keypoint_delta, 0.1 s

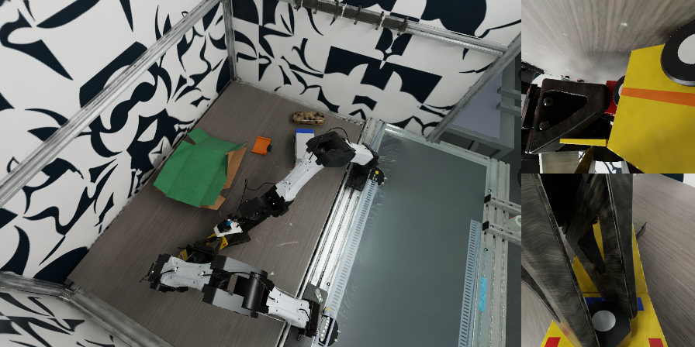R -134 899 251, -79 43 -43, -48 -1 87, 43. L -141 858 239, 44 48 76, -90 28 34, 23. Camera 944, 0 87 50, 100 0 0

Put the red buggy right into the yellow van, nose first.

R497506500493495510507496485 L500500500513496495488504505
